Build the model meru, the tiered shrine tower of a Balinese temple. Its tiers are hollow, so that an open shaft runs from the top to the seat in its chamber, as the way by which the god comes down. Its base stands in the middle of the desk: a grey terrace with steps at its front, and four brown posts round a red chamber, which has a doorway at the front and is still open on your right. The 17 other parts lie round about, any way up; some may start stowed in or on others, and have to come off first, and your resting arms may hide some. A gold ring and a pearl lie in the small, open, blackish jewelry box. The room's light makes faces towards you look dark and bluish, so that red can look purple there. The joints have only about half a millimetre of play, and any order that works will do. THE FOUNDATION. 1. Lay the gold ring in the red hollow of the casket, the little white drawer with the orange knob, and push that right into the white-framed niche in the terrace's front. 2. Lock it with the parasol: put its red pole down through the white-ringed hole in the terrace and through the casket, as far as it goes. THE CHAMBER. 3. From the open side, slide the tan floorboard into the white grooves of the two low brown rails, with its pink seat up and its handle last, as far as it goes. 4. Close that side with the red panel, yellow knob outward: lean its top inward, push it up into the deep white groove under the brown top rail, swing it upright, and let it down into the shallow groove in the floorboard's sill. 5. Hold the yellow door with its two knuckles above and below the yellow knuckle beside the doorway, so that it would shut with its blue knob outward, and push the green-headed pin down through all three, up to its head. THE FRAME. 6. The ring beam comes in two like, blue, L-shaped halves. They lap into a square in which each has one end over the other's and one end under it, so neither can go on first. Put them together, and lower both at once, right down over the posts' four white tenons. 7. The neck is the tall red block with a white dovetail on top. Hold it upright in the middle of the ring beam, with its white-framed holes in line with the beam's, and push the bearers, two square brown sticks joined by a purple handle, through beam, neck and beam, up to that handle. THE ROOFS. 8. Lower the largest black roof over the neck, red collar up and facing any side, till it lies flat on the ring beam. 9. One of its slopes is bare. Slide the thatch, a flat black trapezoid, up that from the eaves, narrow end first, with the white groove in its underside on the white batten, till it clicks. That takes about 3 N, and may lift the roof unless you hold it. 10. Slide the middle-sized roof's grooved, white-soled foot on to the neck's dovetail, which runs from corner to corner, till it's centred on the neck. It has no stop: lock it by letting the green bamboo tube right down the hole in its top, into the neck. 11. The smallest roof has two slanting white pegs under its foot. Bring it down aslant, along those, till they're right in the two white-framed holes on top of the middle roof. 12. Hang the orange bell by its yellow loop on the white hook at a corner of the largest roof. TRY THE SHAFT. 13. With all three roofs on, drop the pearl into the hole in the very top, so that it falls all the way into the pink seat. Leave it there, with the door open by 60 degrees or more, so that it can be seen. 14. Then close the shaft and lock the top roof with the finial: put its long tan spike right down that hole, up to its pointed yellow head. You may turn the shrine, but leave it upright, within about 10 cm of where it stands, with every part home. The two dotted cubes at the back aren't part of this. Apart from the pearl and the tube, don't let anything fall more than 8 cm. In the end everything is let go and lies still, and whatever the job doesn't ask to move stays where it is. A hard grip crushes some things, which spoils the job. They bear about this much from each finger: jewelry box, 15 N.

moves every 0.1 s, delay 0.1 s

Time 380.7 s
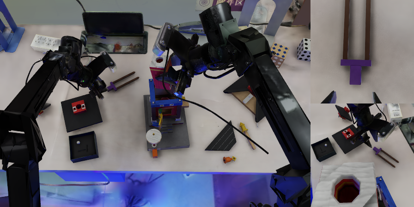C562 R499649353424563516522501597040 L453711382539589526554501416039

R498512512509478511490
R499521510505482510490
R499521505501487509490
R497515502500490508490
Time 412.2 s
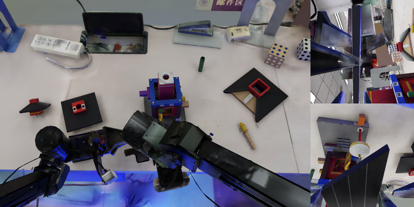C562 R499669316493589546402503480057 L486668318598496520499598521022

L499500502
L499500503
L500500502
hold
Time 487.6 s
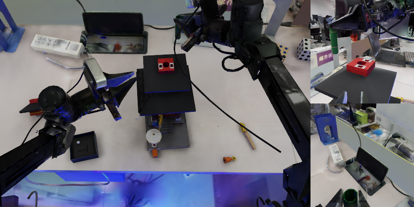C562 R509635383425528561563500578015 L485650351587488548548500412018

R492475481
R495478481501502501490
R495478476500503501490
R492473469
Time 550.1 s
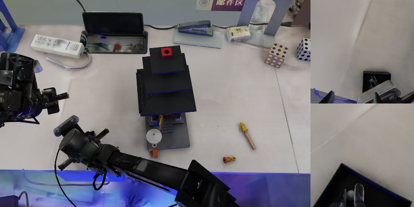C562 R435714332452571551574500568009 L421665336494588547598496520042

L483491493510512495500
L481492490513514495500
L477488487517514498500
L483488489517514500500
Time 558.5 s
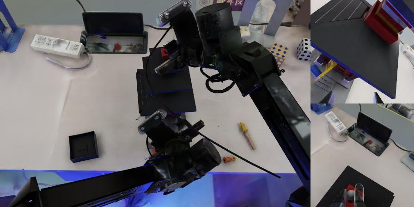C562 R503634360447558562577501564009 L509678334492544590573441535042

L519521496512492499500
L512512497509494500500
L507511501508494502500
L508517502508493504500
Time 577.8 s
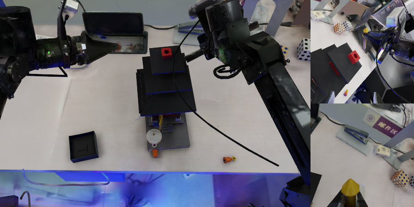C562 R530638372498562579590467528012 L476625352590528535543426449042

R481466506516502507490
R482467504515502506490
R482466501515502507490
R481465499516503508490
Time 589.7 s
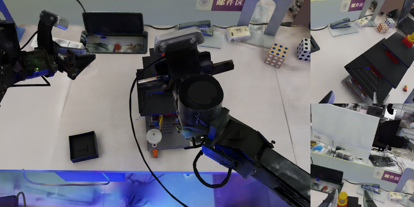C562 R509611346487513598596475516026 L458638356568547557572473436042

R511511511491495477500 L476521505511498521500
R512516510491495477505 L475521504510499521500
R512518509491495478505 L475521503509499522500
R514521508491494479500 L475520502508500522500
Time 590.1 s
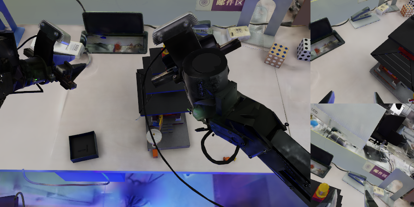C562 R514615351487527595585453524030 L449646357554555563576501435042

R515523508490493479500 L474520501507500522500
R516524507490493480500 L474520499507501523500
R516526505489493480500 L474520498506501523500
R518528503488492481500 L474519498505502523500
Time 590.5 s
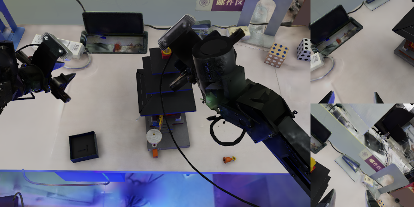C562 R520624354489542590569438537031 L441653356539563567571526435042

R519529502488492482500 L473519497504502523500
R520529501487491483500 L473518496503503523500
R520531499487490483500 L473518495502503523500
R521532496486490484505 L474518493501503523500
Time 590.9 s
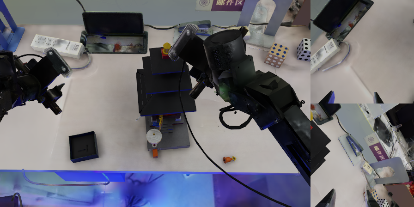C562 R528635355491557581551433553031 L432660354523569569558547433042

R521533495485489485505 L474518492500503523500
R522534492484489487500 L473516492499504522500
R522535490483488487500 L473516491498504522500
R513523492489492492500 L482511494499502515500
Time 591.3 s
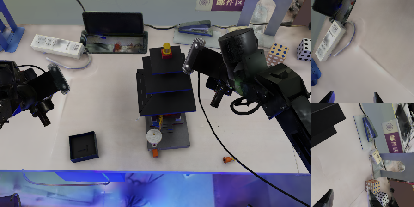C562 R537646354493573568533437570035 L423667351507574567539560430042

R513522490489491493500 L483510493498503515500
R517526487486489493500 L480512491498504517500
R515521489488492494500 L483510493498502514500
R514522486488491495500 L483510492497503514500
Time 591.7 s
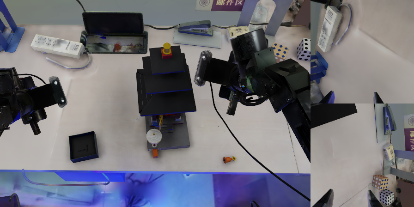C562 R544654351494582557522445581035 L417671348497576565525564427042

R516525483486489496500 L480511490496504517500
R514520485488491497500 L483509492496502513500
R513519483487490498505 L483509491495503514500
R515524479485488499505 L481511488494504517500
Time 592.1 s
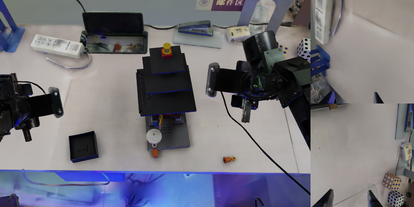C562 R549661347491589545511456589037 L412674345488577563510564424042

R513521482487491499500 L484510490495502513500
R511520479487490501500 L483509489495503514500
R512523476485488503500 L480510487494504516500
R511518479487491502500 L484508489494503513500
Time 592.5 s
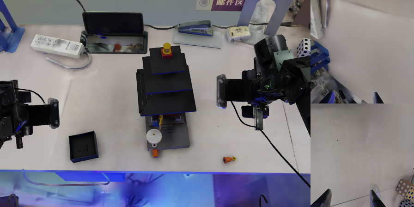C562 R555669341487595528502472596040 L406678341477578559494559420042

R508518477487490504500 L486506491494503512500
R509521473485489507500 L486507489494503512500
R508517477488491506500 L488506491495501509500
R504519478489491508500 L492503496497500505500
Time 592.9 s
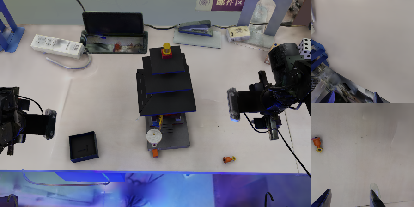C562 R560676334480597513493486599040 L402680337470578555483553417042

R503524476489491510500 L496501498
R504522477490493509500 L497501498
R500524480492493509500 L497501498
R497529482493494509500 L497502498
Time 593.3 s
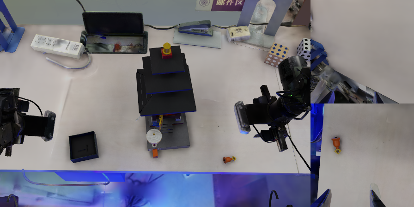C562 R562685328470595501486495599040 L402679337469578555482552417042

R497533482493495510500 L498502499
R496522488495496508500 L499502499
R491521491497497506500
R487523492498498504500
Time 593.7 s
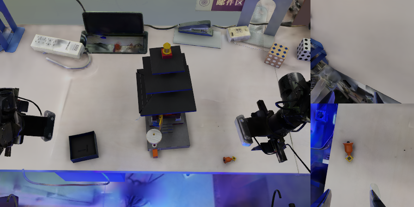C562 R562696324463593495483499598040 L402680337468577555483552416042

R487524491497498504500
R489520493498499504500
R491513494498500503500
R491509494498500503500
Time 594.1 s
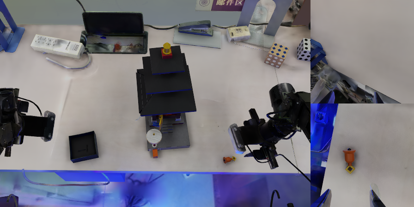C562 R559705322462592494481499598040 L402680337468578554483552416042

R491508493498500503500
R491508492497500502500
R492507494497500502500
R493506494497500502500
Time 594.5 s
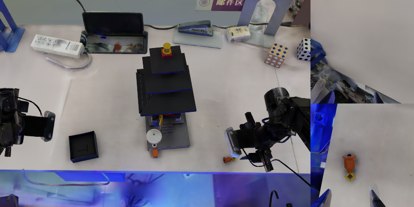C562 R557708322462592494481499598040 L402680337468578554483551416042

R494506493497500502500
R493506493497500502500
R494505493497500502500
R495502494498500502500
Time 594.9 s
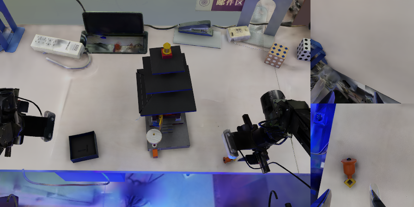C562 R556711321462592494481499598040 L402680337468578554483551416042

R496499494498500502500
R496498494497500502500
R496498494497500502500
R496498494498500502500
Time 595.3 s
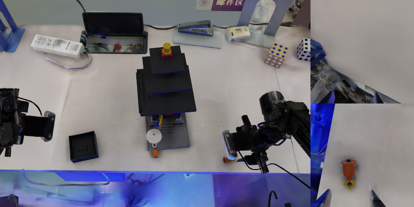C562 R556711321462592493481499598040 L402680337468578554483551416042

R497498495
R499499497
R499499498
hold
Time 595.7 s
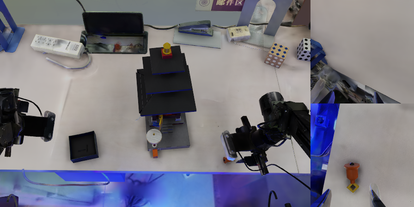C562 R555711320460591492481500598040 L402680337468578554483551416042

hold
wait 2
R497506500497498500500
R494511500494497500500
R495510500495497500500
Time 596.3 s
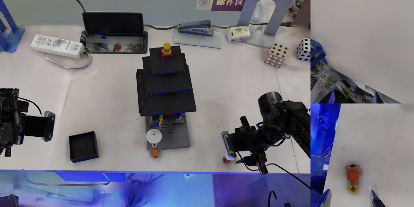C562 R554713320460591488480504598040 L402680337468578554483551416042

R496508499
R497507500
R497509500
R497509500
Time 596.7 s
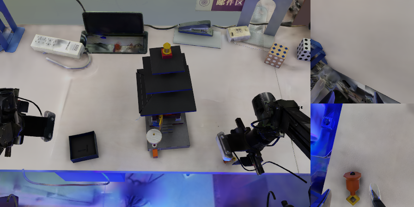C562 R553715319461591486478505597040 L402680337468578554483551416042

R498506500
R498506500
R498507499
R497508499
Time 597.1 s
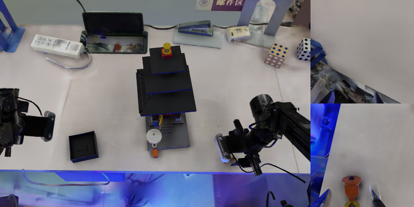C562 R552717319461591486478505597040 L402680337468578554483551416042

R498505500
R499503501
R500502501500500500467
R500502500500500500467
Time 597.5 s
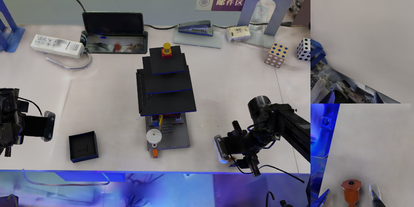C562 R551718319461591486478505597027 L402680337468578554483551416042

R500501500500500500480
R500501500500500499493
R501501500500500499493
R501501500500500499493
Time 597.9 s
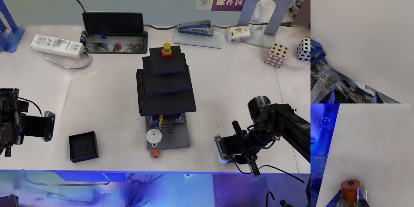C562 R551718319460591486478505597014 L402680337468578554483551416042

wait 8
R500491499
R499481499
R481470492497505497490
R463466485496510494490
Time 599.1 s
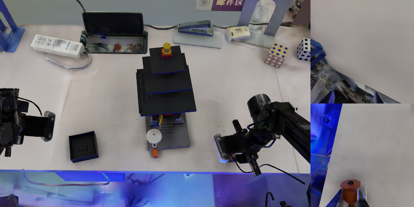C562 R550713319464592486479507598014 L402680337468578554483551416042

R459471482495513493490
R466477486496515493490
R476484491497513495490
R475484496498515494490
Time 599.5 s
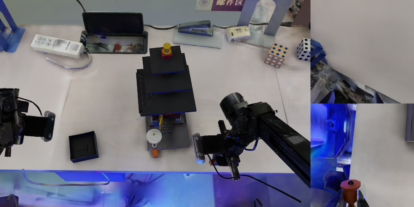C562 R536705313472595487493512599014 L402680337468578554483551416042

R472483499498518492490
R467482501499520493490
R469485502500522493490
R470486504501522493490
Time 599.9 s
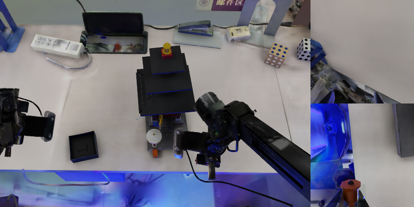C562 R525699313481598492516511598014 L402680337468578554483551416042

R470486504502522494490
R469486504502522495490
R469486503503523496490
R468487502504523497490
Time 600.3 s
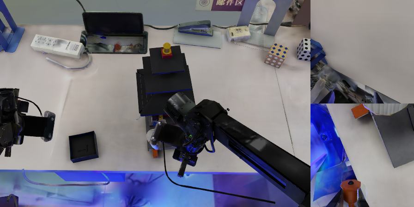C562 R513695315489599501541504591014 L402680337468578554483551416042

R468487501505522498490
R467489501505522500490
R468489500506522501490
R467491499506522502490
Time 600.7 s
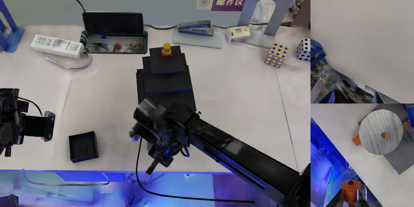C562 R500692315493599510563496578014 L402680337468578554483551416042

R466491498507522503490
R466494498507522504490
R466495498507522505490
R466500499507521507490
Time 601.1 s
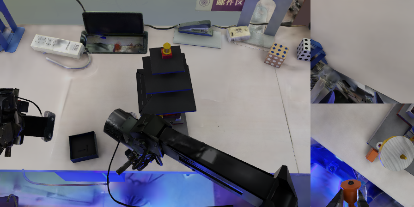C562 R486691313495598521581491558014 L402680337468578554483551416042

R465502500507521508490
R466510505507519509490
R468516510506517510490
R476514511505513508490
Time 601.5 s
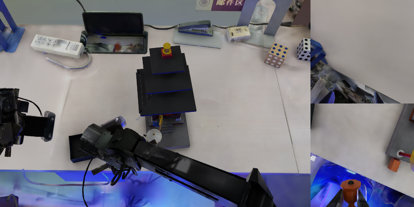C562 R475696313494595530592494538014 L402680337468578554483551416042

R481514513505510507490
R483515513504508507490
R485517513503507506490
R488514512503506505490
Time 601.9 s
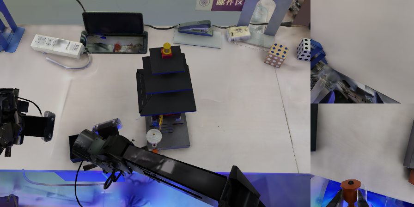C562 R469704317492593535596498528014 L402680337468578554483551416042

R491508510503505505490
R493506508502503504490
R495505507502502503490
R496505506501502502490
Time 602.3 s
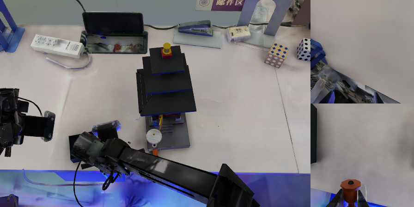C562 R467709318491593537597500524014 L402680337468578554483551416042

R496504506501502502490
R496504505501502503490
R496503506502502503490
R496503506502502503490
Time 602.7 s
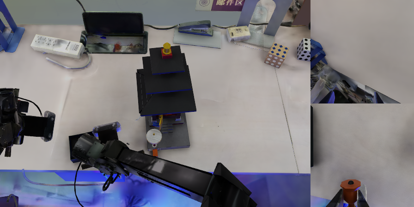C562 R466712319491592537597501523014 L402680337468578554483551416042

R497500505
R497498504
R498496504
R498496504
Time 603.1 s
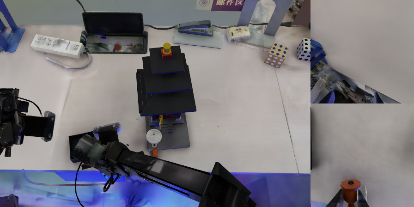C562 R466713319490592538598502522014 L402680337468578554483551416042

R498496504
R498496504
R499496503
R499497502
R499497501
R499497501
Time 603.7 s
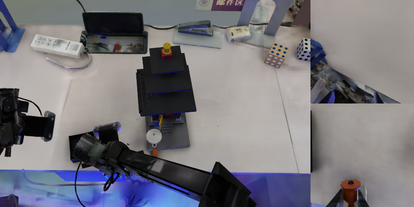C562 R465713320489592538598502522014 L402680337468578554483551416042

R499498501
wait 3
R500504500
R500507501
R500509500
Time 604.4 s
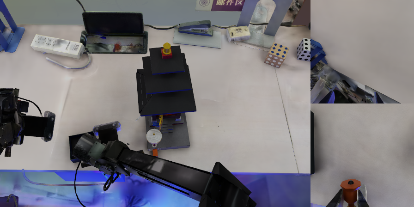C562 R465713320489591539598503521014 L402680337468578554483551416042

R501510500
R501512500
R501511500
R501511500
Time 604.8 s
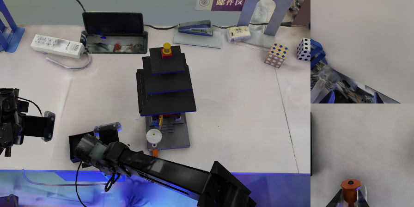C562 R465715321488591539598503521014 L402680337468578554483551416042

R501510499
R501509499
R501507499
R501506499
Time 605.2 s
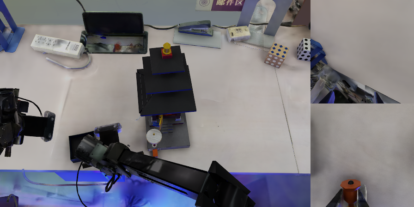C562 R465716321488591539598504521014 L402680337468578554483551416042

R501506499
R501506498
R501504499
R501502499
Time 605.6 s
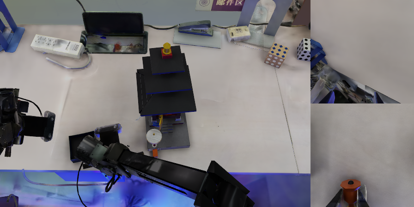C562 R465717321489591539598503521014 L402680337468578554483551416042

hold
hold
R500500500500500500514
R500500500500500500514
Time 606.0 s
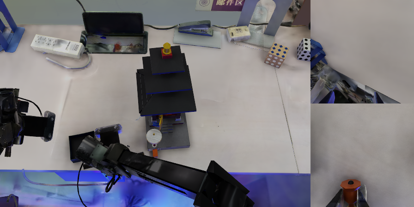C562 R465718321489592539598503521016 L402680337468578554483551416042

R500500500500500500510
hold
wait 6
R501490496
R502480491
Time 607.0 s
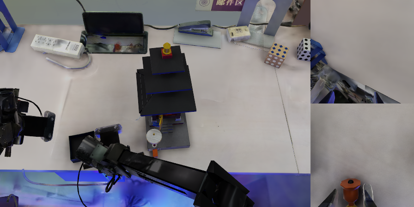C562 R466718320490592539598502521026 L402680337468578554483551416042

R503468488
R502459488501500502500
R504462490
R503463498501504508500
